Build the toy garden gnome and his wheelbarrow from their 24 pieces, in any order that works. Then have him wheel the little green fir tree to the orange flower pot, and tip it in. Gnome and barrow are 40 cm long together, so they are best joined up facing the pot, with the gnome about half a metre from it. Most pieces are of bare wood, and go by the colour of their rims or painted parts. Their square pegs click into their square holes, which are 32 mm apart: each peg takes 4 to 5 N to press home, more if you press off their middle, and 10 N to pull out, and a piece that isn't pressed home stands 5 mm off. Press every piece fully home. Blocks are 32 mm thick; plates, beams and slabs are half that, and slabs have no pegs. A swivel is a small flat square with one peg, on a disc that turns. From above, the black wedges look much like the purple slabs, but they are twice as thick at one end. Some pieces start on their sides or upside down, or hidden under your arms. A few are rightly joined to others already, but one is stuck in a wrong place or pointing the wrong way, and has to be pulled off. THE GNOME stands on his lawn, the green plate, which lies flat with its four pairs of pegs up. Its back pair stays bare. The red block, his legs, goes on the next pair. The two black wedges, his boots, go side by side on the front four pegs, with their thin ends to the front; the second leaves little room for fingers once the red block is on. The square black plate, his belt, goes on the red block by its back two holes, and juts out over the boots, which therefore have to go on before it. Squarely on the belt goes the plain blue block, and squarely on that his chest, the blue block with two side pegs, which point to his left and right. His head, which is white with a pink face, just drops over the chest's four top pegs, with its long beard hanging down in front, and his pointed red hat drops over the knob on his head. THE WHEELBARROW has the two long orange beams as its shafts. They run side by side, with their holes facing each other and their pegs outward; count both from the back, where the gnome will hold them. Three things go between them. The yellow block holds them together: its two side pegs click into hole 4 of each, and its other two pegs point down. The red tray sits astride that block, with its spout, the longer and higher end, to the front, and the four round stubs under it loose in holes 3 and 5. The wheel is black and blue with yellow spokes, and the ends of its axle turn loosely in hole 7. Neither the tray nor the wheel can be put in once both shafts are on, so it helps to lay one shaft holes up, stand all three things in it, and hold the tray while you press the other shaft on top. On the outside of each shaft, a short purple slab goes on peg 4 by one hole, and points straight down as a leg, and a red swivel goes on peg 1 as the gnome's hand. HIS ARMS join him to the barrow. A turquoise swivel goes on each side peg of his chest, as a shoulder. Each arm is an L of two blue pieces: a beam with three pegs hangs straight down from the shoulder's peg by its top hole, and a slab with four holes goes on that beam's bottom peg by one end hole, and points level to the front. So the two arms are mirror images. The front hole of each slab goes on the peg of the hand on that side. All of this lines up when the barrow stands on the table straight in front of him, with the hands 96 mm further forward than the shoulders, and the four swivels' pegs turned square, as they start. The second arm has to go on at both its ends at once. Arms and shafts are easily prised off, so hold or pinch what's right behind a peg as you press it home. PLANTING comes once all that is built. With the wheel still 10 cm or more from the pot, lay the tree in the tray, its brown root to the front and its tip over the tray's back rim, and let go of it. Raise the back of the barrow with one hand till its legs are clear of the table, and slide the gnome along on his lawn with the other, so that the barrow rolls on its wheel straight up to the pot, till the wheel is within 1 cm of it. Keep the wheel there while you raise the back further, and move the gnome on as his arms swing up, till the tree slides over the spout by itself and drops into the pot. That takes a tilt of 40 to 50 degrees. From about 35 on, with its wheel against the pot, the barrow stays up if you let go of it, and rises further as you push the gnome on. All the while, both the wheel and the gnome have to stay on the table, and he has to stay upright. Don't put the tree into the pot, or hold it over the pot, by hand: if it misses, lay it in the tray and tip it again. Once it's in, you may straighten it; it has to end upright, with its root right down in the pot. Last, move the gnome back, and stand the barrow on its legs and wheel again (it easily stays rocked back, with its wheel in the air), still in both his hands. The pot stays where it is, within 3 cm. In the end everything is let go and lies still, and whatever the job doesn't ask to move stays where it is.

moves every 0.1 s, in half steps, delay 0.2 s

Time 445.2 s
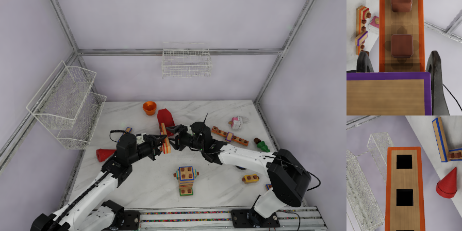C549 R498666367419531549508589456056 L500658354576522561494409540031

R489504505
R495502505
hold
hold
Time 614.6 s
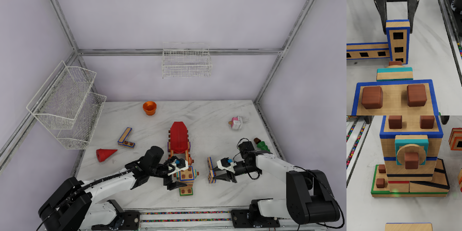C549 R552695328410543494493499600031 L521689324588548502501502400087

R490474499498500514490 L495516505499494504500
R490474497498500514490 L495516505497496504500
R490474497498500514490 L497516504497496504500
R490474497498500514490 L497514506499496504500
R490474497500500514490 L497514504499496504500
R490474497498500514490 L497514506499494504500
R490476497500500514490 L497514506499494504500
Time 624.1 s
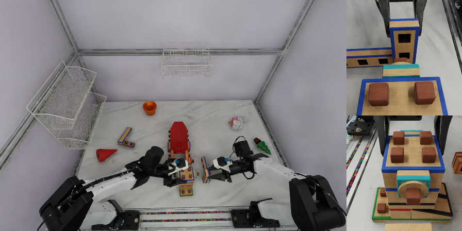C549 R544690327407535492491500600031 L521690325587549503503502400063

R493510509503506496490 L499508496
R497510510505506495490 L499508496
R501512508505506495490 L498506498
R501512506505506495490 L498506498
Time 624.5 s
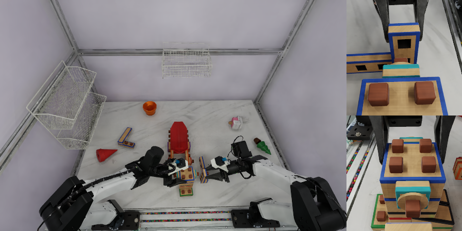C549 R542690327406534492491501600031 L521690325587549503503502400063

R501512504505504493490 L498508498
R501512504505504493490 L498506498
R501510504505504495490 L498508498
R502510504505504495490 L498506498
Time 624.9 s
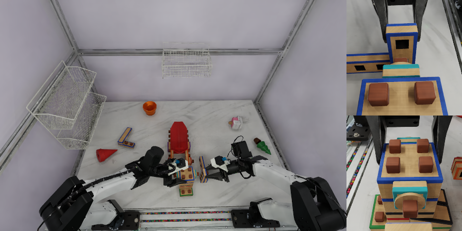C549 R542690328406534492492501600031 L521690325587549503503502400063

R502510504505504495490 L498506498
R502510504505504495490 L498506498
R502510504505504495490 L499508496
R502510504505504495490 L499508496
R502510504505504495490 L498508498
R502510504505504495490 L498506500
R501510504505502495490 L498508498
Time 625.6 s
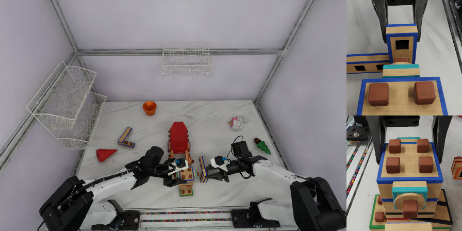C549 R542690328406534493492501600031 L521690325587549503503502400063

R501506504 L498506498
R500504502 L498506498
L498506498
L498506498
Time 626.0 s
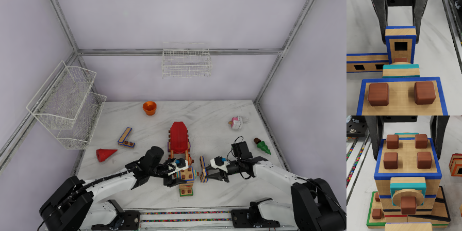C549 R542691328407536494493499600031 L521690325587549503503502400063

L498506498
L498508498
L498508496
L498506498
L498506498
L498506498
R494502499 L498506496
R488502500 L498506496
R486504500498500500490 L498506498
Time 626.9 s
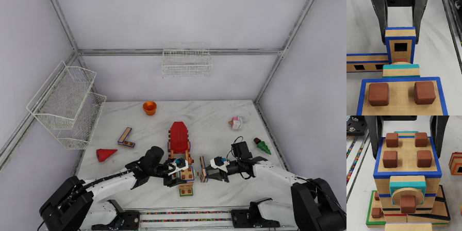C549 R542691328407537494493499600031 L521690325587549503503502400063

R486502502 L498506498
R486500504 L498506496
R491500505 L499506496
R497500506 L498508496
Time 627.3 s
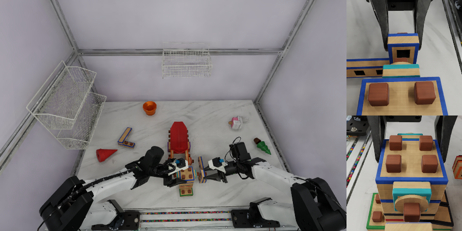C549 R540692327407537493492498600031 L521690325587549503503502400063

R499498506 L498506498
L498506498
L498506498
L498506498
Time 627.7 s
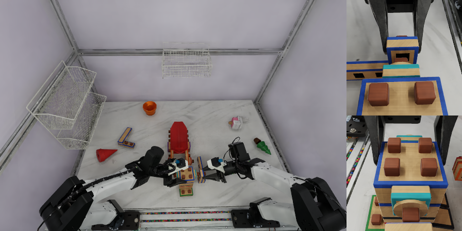C549 R539692328407537493492498600031 L521690325587549503503502400063

L498506498
L498506498
L498506498
L498506498
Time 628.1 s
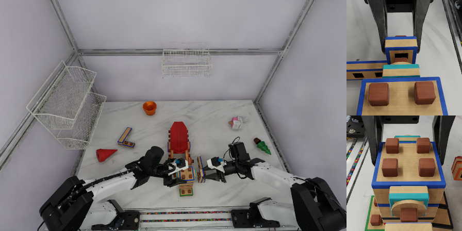C549 R539692328407537494493499600031 L521690325587549503503502400063

L498506498
L498506498
L498506498
L498506496
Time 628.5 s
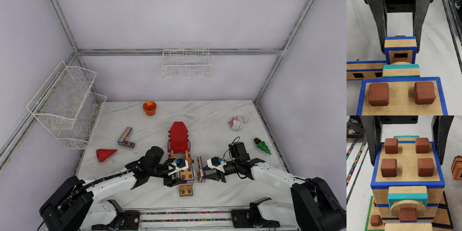C549 R539692328407537494493500600031 L521690325587549503502502400063

L499506496
L498506498
L498506498
L498506498
L498506498
L498506498
L498506498
L498506498
L498506498
L498506498
L498506498
R498500500 L498506500
R496500499500502498490 L498506500
R496500499 L498506498
R494500499 L498506498
R494500503 L498506498
R494500501 L498506500
R496500501 L498506500
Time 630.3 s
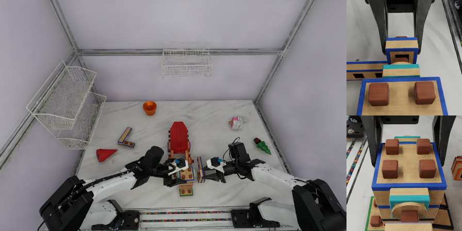C549 R539691328407537494494499600031 L521690325587549503502502400063

L498506500
R496498501500498502490 L498506498
R496496499 L498506498
R496496499 L498506500
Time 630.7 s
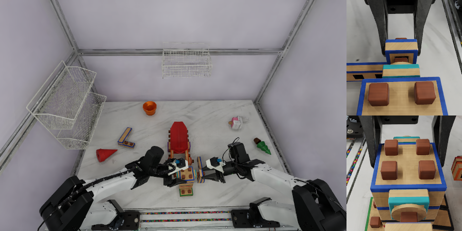C549 R538692328407537495494499600031 L521690325587549503502502400063

R496496499 L498506500
R496496499 L498506498
R496496499 L498506498
R496496501 L498506498
R496496501 L498506500
R498498498 L498506500
R496498499 L498506500
R498498500 L498506498
R498498498 L498506498
R498498498 L498506500
R498498498 L498506500
R498498498 L498506500
R498498498 L498506498
R498498498 L498506498
L498506498
R498498498 L498506500
R498498498 L498506500
L498506500
L498506498
L498506500
L498506500
L498506500
L498506498
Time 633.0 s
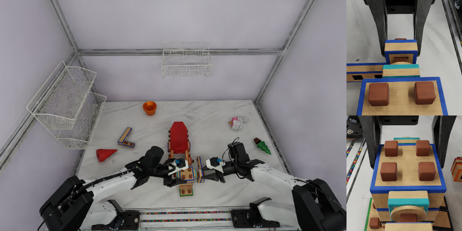C549 R538691328407537495494499600031 L521690325587549503502502400063

L498506500
L496506501
L496506501
R498496498502500502490 L498506500
R498494498 L498506498
R498496498 L498506498
R498496498 L496506501
R496496501 L496506501
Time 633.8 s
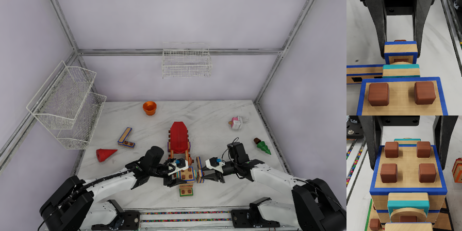C549 R538691327407537494493499600031 L521690325587549502502502400063

R496496501498500502490 L496506501
R496496501 L496506501
R496496501502500502490 L496506502
R496496501 L496506501
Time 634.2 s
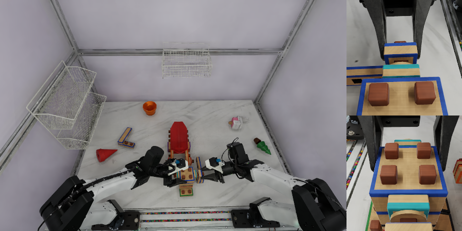C549 R537691327407537494493500600031 L521690325587548502501502400063

R496496501 L496506501
R496496501 L496506501
R496496502 L496506501
R496496501 L498506500
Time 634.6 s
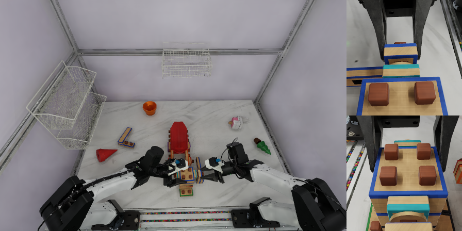C549 R537691327407537494493500600031 L521690325587548502501502400063

R496496501 L496506501
R498496502 L496506502
R498496502 L496506502
R498496500 L498506500
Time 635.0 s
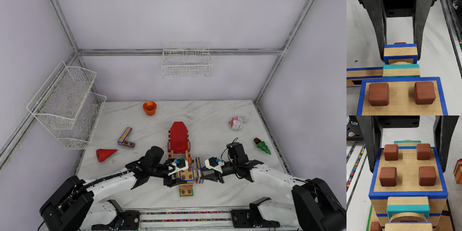C549 R537691327407537494494501600031 L521690325587548502501502400063

R498496502 L498506500
R498496502 L496506501
R498496500 L496506502
R498496500 L496506502
R498496500 L496506501
R498496502 L498506500
R498496502 L498506500
R498496502 L496506501
R498496502 L496506502
R498496500 L496506502
R498496502 L496506501
R498496500 L498506500
R498496500 L498506500
R498496502 L496506501
R494492499504498503490 L502496502502498500490
R492488497504498503490 L508486503503500496490
R490486497505496505490 L512480502505502493490
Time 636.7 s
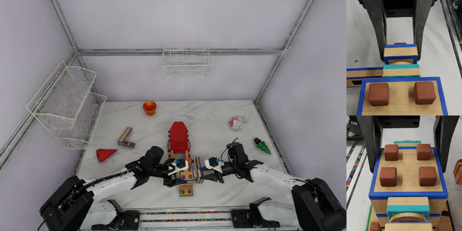C549 R537691327407536494493500600031 L521690325587548502501502400063

R490486497505496505490 L512480502505502493490
R489484495505496505490 L514474502507502491490
R489482495505496507490 L519468504509504489490
R489480495507494507490 L521464503510504487490
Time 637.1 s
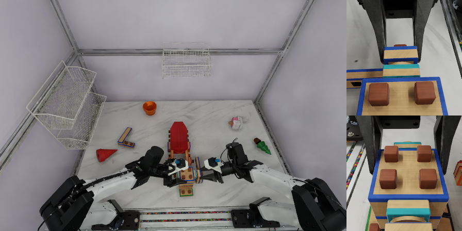C549 R536691327407537494493500600031 L521690325587548502501502400063

R487478496507494509490 L523458505512506484490
R485476494509492509490 L527452505514506482490
R485476494509492509490 L527452505514506482490
R485476494509492509490 L527452505514506482490
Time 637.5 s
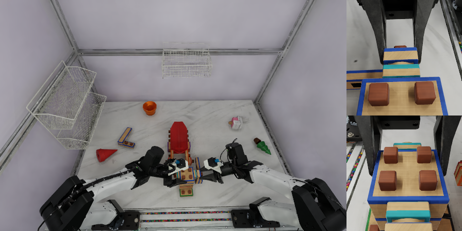C549 R536692327407537494494500600031 L521690325587549502501502400063

R485476494509492509490 L527452505514506482490
R485476494511492511490 L527452505514506482490
R485476494511490511490 L527452505514506482490
R485476494511490511490 L527452505514506482490
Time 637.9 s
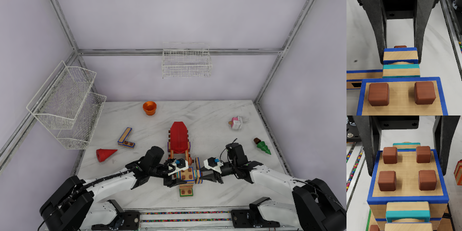C549 R536692327407537495495501600031 L521690325587549502501502400063

R485476494509490509490 L527452505514506482490
R485476494509490509490 L527452505514506482490
R485474494509490509490 L527452505514506482490
R489480495509492507490 L521464505510504487490
R492484497507494505490 L515472504509502491490
R494488497505494505490 L511480505507502493490
R494488497505494505490 L511480505507502493490
R494490497504496503490 L508484503505500495490
R496492499 L504490503504500498490
R496494499502498502490 L502496504502498500490
R498498498 L499500504500498500490
R500500500500500500490 L496506502498496502490
L496506502
L496506502
L496506502
L496506502
L496506502
L496506502
L496506502
L498506500
L496506501
L496506502498496502525
L496506502498496502525
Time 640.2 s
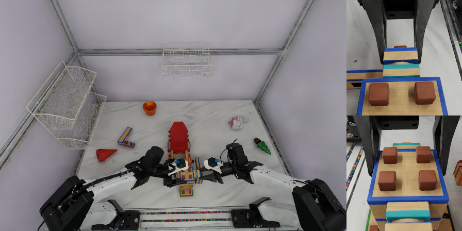C549 R536692327407537495495501600031 L521690325587549502501502400063

L496506502498496502522
L501494504
L503486506503498496500
L505484507505498495500
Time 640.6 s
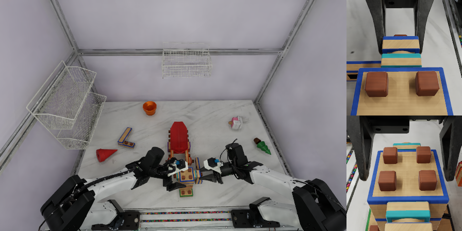C549 R535691327407536494494500600031 L520693324586552501502499400087

L507482507505498495500
L507482507505498493500
L507480507507500493500
L507480507507500493500
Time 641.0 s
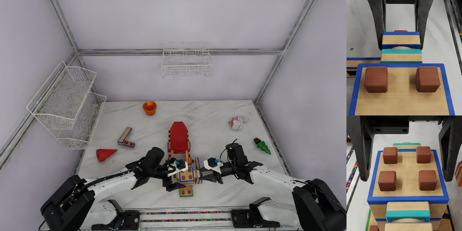C549 R535691327407536494494500600031 L519693324585553501503498400087

L499466508507502491500
L491452509507502489500
L471428510509504491500
L455404514511506491500
L445410529509512495500
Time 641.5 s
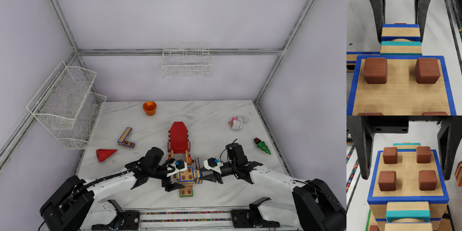C549 R535691327407536494494500600031 L517694324584554501503497400087

L442438538506518499500
L455470526500518502500
L456494518498520498460
L452498520499522492460
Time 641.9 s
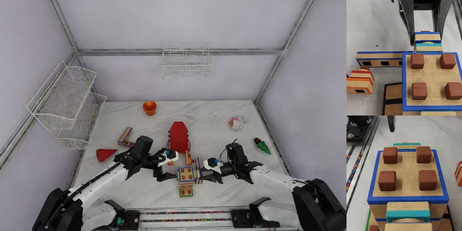C549 R535691327407536494494500600031 L508683333584554504504501400087

L446496537500520486469
L465486529504518485489
L469488522509516479495
L465492525511512474500
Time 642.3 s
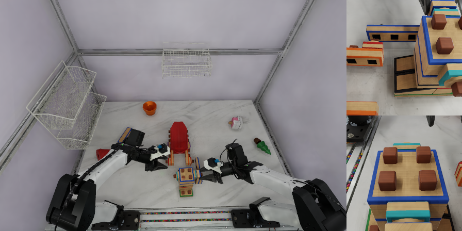C549 R535691327407536494494500600031 L498688339582556497500494400040

L456498538508506471500
L468492534511506474500
L481490527513506474500
L489490524515504476500
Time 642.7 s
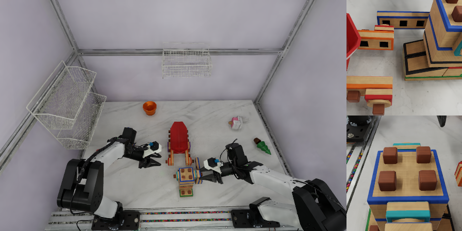C549 R535691327407536494494500600031 L490693343586551495498493400037

L487494526513500476500
L489494526513498478500
L495488521512500482500
L502490516512500484500
